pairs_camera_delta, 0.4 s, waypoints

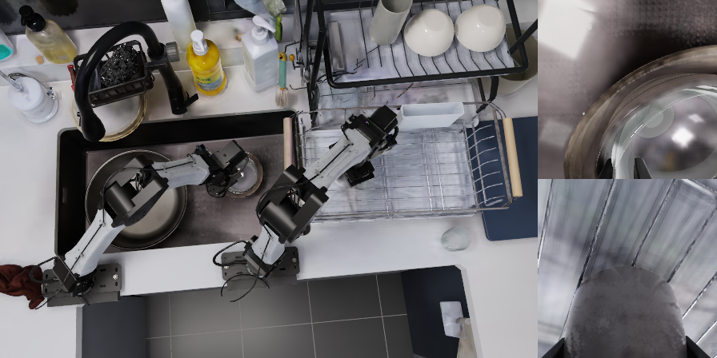R 202 -27 1214, 1 26 96, 43 87 -24, 72. L -124 10 1431, 14 18 97, 80 -60 -1, 15. Camera 1447, -2 -26 -97

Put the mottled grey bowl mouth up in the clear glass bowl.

R: position x=-1 y=-6 z=-25 rotation rx=-0.1 ry=-0.1 rz=+0.0 grip=-41 | L: position x=-5 y=-2 z=-25 rotation rx=-0.3 ry=-0.2 rz=+0.6 grip=-1
